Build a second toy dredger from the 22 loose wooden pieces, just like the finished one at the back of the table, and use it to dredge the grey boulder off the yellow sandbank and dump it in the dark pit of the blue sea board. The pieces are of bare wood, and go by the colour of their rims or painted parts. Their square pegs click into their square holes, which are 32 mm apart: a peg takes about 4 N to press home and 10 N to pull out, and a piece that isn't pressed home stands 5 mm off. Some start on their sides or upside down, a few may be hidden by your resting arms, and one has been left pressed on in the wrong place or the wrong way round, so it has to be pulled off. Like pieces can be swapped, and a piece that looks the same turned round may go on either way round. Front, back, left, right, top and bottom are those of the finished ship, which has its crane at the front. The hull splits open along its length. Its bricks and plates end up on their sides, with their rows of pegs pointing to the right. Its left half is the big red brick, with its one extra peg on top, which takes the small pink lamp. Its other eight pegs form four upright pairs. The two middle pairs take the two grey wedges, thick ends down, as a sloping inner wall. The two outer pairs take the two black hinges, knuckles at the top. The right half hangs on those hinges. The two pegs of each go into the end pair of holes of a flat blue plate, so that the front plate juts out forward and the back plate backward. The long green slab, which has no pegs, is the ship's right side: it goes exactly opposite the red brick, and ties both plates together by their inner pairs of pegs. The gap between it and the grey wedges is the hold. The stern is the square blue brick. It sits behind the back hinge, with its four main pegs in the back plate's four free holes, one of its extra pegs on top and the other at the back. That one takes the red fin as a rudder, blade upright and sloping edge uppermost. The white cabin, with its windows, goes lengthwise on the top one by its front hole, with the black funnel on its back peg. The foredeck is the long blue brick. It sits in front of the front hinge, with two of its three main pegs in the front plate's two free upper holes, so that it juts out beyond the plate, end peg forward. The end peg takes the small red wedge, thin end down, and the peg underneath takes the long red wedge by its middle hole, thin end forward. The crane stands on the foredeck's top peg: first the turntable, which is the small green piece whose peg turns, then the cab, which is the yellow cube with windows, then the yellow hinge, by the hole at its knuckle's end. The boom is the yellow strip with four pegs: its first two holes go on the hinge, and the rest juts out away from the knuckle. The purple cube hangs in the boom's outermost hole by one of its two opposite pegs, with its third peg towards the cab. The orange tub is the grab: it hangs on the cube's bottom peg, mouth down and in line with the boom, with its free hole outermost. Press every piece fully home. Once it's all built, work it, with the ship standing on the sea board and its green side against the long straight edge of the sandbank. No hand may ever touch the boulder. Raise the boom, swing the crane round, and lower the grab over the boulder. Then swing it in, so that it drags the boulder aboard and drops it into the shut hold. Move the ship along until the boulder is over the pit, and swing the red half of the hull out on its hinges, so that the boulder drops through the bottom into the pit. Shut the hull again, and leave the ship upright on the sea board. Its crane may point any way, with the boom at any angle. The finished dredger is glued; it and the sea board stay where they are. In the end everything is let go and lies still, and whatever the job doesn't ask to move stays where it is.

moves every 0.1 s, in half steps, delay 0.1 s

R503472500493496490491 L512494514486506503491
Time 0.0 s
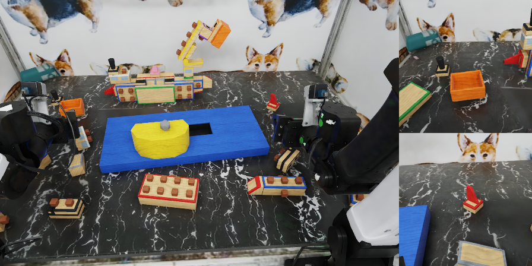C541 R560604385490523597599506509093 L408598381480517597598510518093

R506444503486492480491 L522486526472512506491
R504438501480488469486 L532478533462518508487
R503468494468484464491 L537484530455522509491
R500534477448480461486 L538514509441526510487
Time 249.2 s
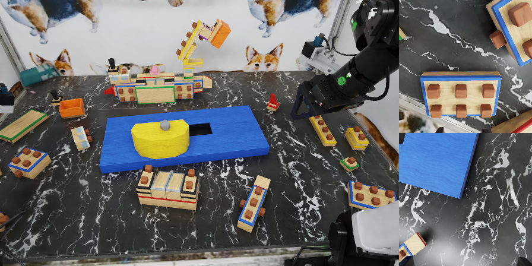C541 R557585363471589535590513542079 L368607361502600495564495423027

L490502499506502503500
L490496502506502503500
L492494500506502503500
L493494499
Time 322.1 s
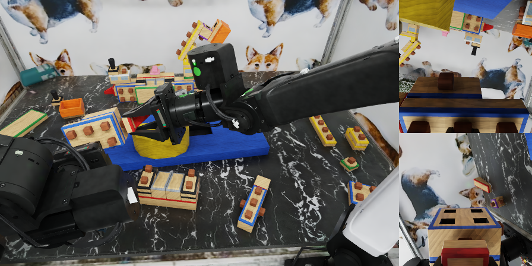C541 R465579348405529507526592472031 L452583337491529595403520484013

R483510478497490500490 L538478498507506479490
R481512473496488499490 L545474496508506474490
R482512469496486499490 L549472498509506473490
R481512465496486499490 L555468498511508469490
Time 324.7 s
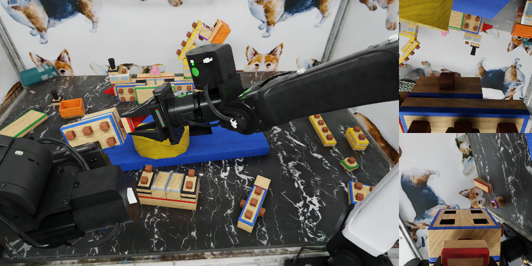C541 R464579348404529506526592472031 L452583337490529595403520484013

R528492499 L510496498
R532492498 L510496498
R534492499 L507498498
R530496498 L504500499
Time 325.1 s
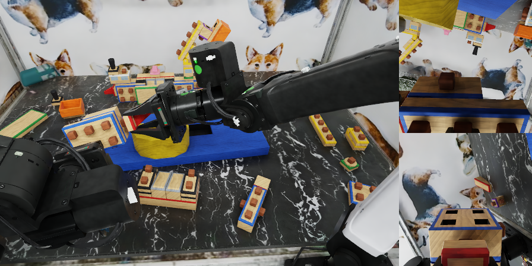C541 R466577348404528507525593472031 L453583337492528596404524485013

R525502494
R521508493
R521508493
R520508494
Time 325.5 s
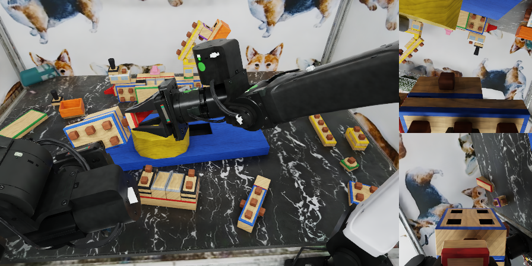C541 R466577349404528507525593472031 L454583336492528596404524485013

R521508495
R521506495
R521506495
R521506495
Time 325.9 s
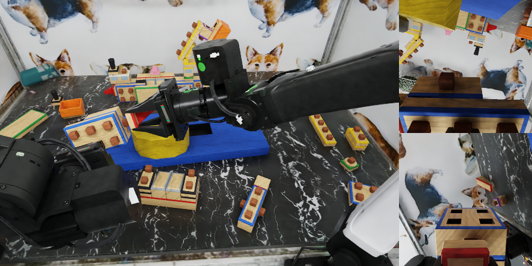C541 R466577348404528506525593472031 L454583336492528596404523485013

R521506495
R520506494
R515506495
R510504496
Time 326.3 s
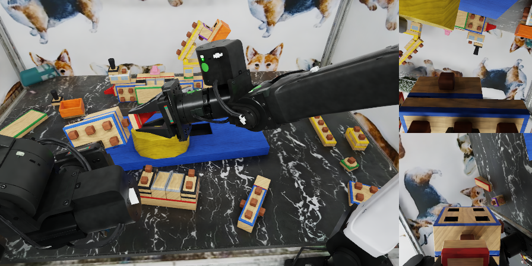C541 R468577348404528506526592472031 L454583336492528596404522485013

R506504497
R506504497
R504502499
R506502500
R506502500
R504502499
R504502499
R504502499
R504502499
R504502499
R504502499
R504500499
hold
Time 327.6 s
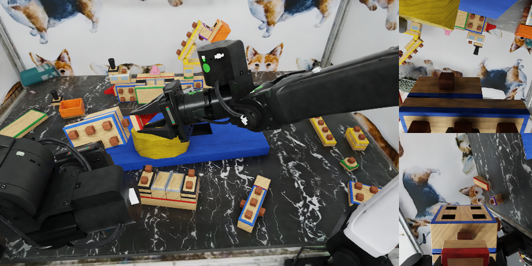C541 R469578348404529506526592472031 L454583336492528596404522485013

hold
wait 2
R506500503
R513500504
R513498504
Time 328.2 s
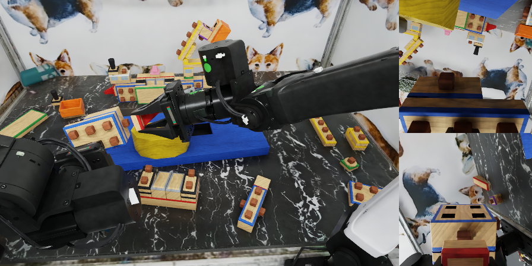C541 R470578348405529506526592472031 L454583336492528596404522485013

R507500501
R500500497
hold
hold
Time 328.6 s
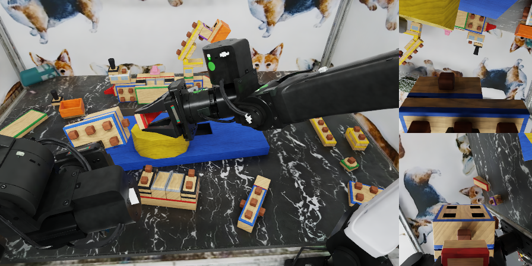C541 R471577348404529506526592472031 L454583336492528596404522485013

hold
R493502499500498500490
R486504500
R482506502499496501490
R482506505
R479504505
R475496503
R473490502
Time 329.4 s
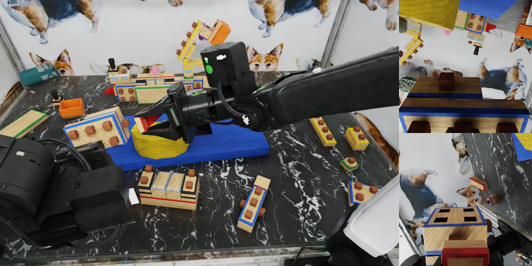C541 R470580349405530505528591470031 L454583336492528596404522485013

R475488503
R479486507
R482484510504502504490
R482484510
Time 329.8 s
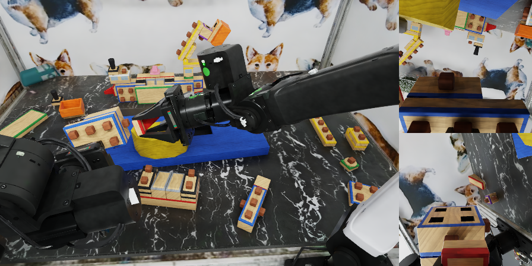C541 R469580348405530504528591471031 L454583336492529595404522485013

R482484510
R482484510
R482484510
R486486509
R493492507
R496496504
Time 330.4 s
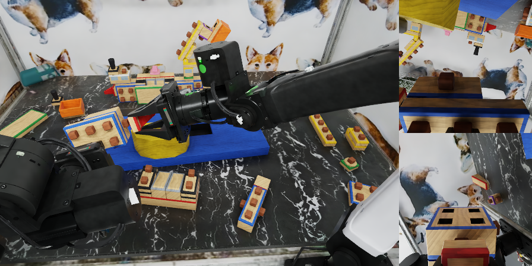C541 R467579348404529504527592472031 L454583336492529595404522485013

R497498503
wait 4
R494500500
R491500497
R491500497
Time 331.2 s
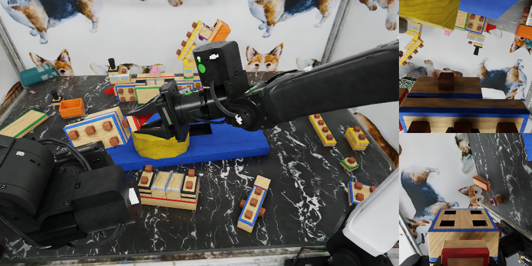C541 R466579348404529504527592472031 L454583336492529595404522485013

R493500499
hold
hold
R497500500
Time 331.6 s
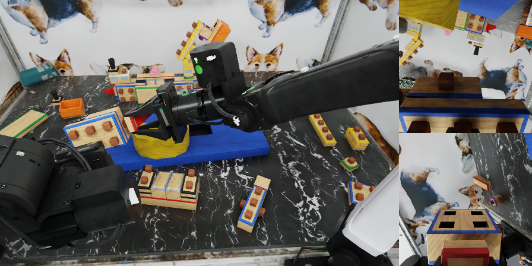C541 R465579348404529505526592472031 L454583336492529595404522485013

R494502500
R492502500
R490502499
R494500500
hold
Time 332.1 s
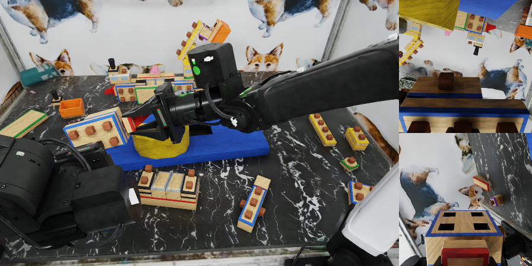C541 R465579348404529505527592472031 L453583336492529595403521485013

hold
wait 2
R488504489497496500490 L514490500503502491490
R483508478497492500490 L528482499505504483490
R480512472496488499490 L535476498507504479490
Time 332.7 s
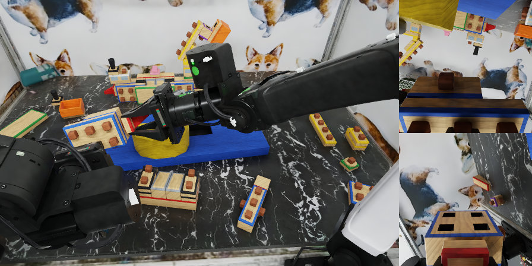C541 R463579348404529504527592472031 L453583336492529595403521485013

R482514469496486499490 L544472498509506473490
R482514464496484499490 L549466498511506469490
R481514456494482500490 L558462498511506463490
R482518455493484502490 L559462496512506459490
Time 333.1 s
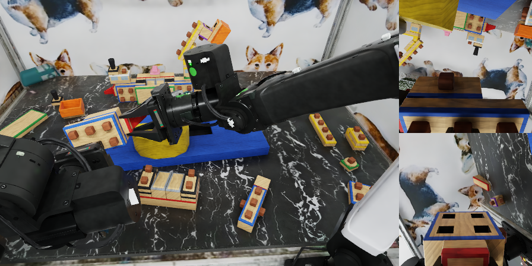C541 R463580348404529504527592472031 L453583336492529595403521485013

R484522454490486504490 L561464498513504455490
R482520452493490502490 L564458497516500457490
R481518451494494500490 L566452497519496460490
R479508452499492496490 L566446497519498466490
R478498451498488493490 L562440499519502469490
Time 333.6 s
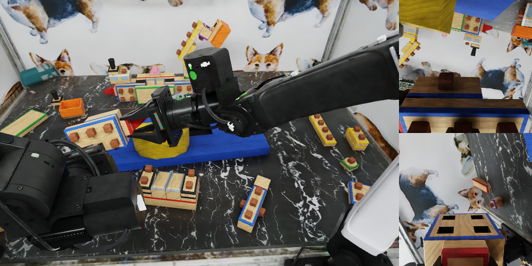C541 R463581348405529507526592472031 L454584336487529595404519481013

R477494452500480492490 L559442499518510470490
R478494454498476490490 L554446499515516473490
R479500455496470493490 L555458498509524470490
R485510455494468497490 L561474495502530469490
